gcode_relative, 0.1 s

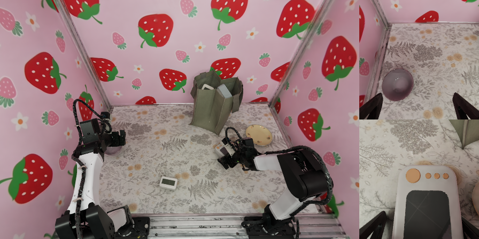R 333 -177 16, 51 42 -75, 61 -79 -3, 90. L 339 377 229, 76 0 -65, 0 -100 0, 95. Camera -135 56 886, 65 2 -76, 0 -100 -2

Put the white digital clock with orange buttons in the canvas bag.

T1 G91 G1 X-0.6 Y-0.8 Z0.2 A0.2 B-0.2 C0.0 S85.8
T2 G91 G1 X0.0 Y0.0 Z0.0 A0.0 B0.0 C0.0 S95.2
